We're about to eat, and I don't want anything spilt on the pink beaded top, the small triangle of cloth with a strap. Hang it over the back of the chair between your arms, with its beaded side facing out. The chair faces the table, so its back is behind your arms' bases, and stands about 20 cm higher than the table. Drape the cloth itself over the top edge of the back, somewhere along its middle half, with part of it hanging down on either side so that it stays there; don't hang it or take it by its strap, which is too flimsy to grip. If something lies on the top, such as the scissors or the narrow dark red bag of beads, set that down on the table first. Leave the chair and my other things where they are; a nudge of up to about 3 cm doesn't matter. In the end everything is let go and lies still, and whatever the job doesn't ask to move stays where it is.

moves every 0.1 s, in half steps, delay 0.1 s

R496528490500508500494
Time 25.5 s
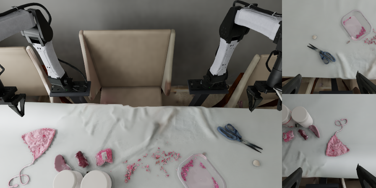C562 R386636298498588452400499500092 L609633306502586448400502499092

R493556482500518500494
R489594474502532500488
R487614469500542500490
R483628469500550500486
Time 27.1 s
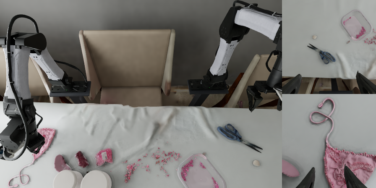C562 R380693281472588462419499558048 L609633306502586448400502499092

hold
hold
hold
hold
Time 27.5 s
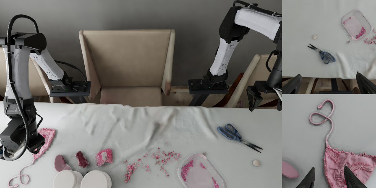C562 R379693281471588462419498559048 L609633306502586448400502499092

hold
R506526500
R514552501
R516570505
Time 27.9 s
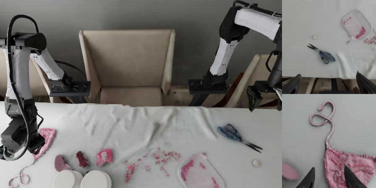C562 R380696279470587460419499558048 L609633306502586448400502499092

R516572509506502498500
R508556506
R504544504
R500538504
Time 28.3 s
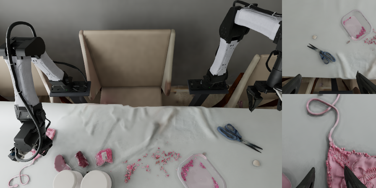C562 R382706280471588462419499559048 L609633306502586448400502499092

R500538504
R500526504504500500460
R502524510506500498460
R508522510506498494475
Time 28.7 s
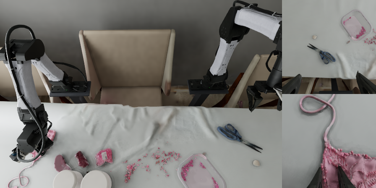C562 R382708279469586459420499559010 L609633306502586448400502499092

R503524516508500494490
R503522514508500494491
R503522514508498496491
R506518512508498496491
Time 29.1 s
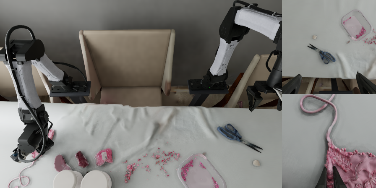C562 R382709279469586460420498559010 L609633306502586448400502499092

R506518512508498496491
R504514510506498496491
R504512508
R506512508
R506512508
R506512508
R506512508
R506510506
R506510508
R506510506
R506510508
R506510506
R506510506
R502480508502500510491
R498448508499504524491
R490410508496508540491
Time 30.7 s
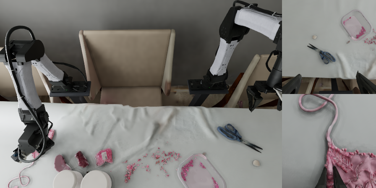C562 R382709281467587463419494559010 L609633306502586448400502499092

R484376493486510549491
R475336475484516557491
R468296461479524563491
R468274455475530567491
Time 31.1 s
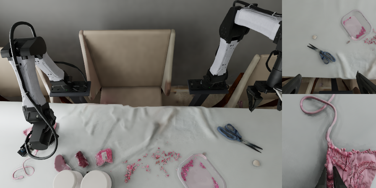C562 R382698289447582478424466555010 L609633306502586448400502499092

R470276459475534571491
R494304462471518563491
R518326459466500555491
R558344462461468536491
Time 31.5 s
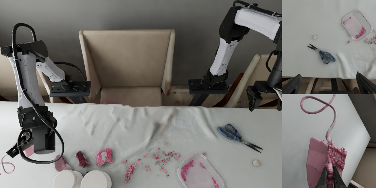C562 R382675289424564487441442556010 L609633306502586448400502499092

R586358461461444524491
R605366472467426515491
R608368490477420517491
R606380502487418520491
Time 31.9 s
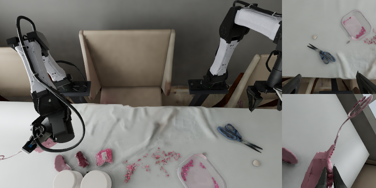C562 R401662284433557452426447540010 L609633306502586448400502499092

R606390508491418522491
R603398520491418522491
R601402530491416518491
R598406544491416516491
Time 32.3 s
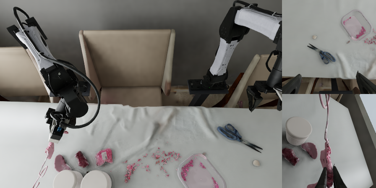C562 R422653285459554426418442504010 L609633306502586448400502499092

R598410554492416512491
R595414570490414506491
R593418580488414502491
R588422592488414498491
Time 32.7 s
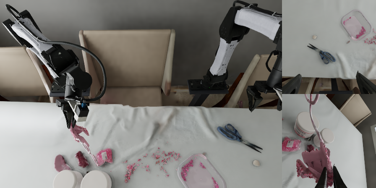C562 R440647295495554416428440466010 L609633306502586448400502499092

R588424598488416496491
R588426604488416494491
R588426608488416492491
R588428612488414490491
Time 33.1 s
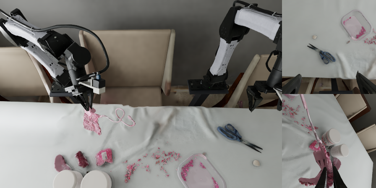C562 R457643311532556424451441436010 L609633306502586448400502499092

R588426614488414488491
R589422616489414486491
R591416618489414484491
R595406620489412480491
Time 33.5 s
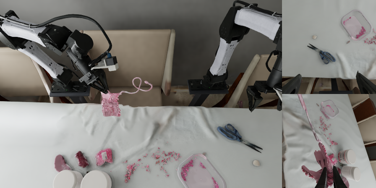C562 R472643330562559447486442419010 L609633306502586448400502499092

R599398620491412478491
R593394630491410476491
R585394639493410476491
R570392647493412474491
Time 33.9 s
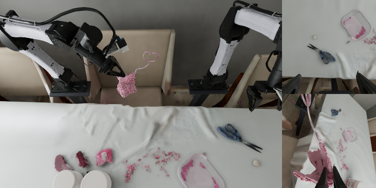C562 R489640350578559482523446419010 L609633306502586448400502499092

R558394646493416474491
R539400636493422474491
R527402623495428472491
R517404619495432472491
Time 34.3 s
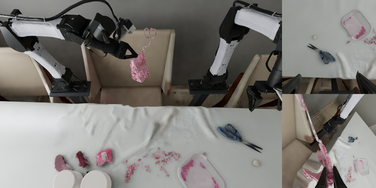C562 R498636372579558517553447434010 L609633306502586448400502499092

R513404621497432472491
R509406624497432470491
R505406624497434470491
R499406628499434470491
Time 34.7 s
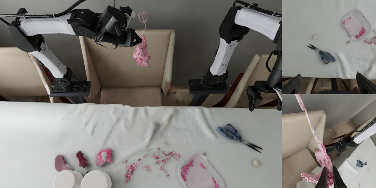C562 R502634392569557545572448455010 L609633306502586448400502499092

R497406630499434470491
R495408626501436470491
R493410622503438468491
R492414598503450468491
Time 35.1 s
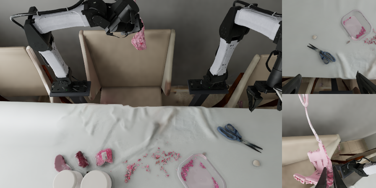C562 R503631413550555567583448480010 L609633306502586448400502499092

R489418576503460470491
R488420544503476470491
R491422522503486470491
R492426508503492474491
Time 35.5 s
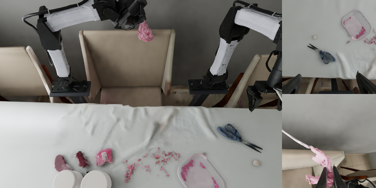C562 R502629422540553574584446493010 L609633306502586448400502499092

R494428506503494474491
R494432504503496476491
R494434502503498476491
R494444502503498480491
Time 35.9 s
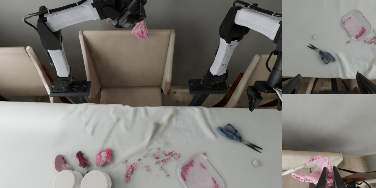C562 R502626423541551575582443494010 L609633306502586448400502499092

R490458502501500486491
R490466500500500490491
R490474500500500492491
R494484496
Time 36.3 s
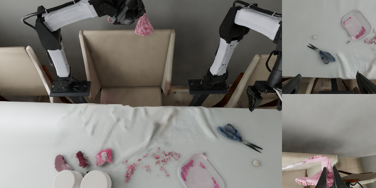C562 R502621423543548576579439494010 L609633306502586448400502499092

R498496498
hold
R502504498
R502504498
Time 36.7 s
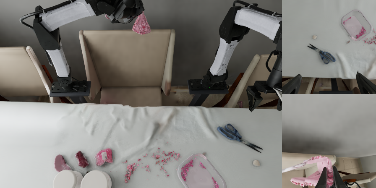C562 R501620423544547576578438494010 L609633306502586448400502499092

R502504498
R502504498
R502504498
R502504498
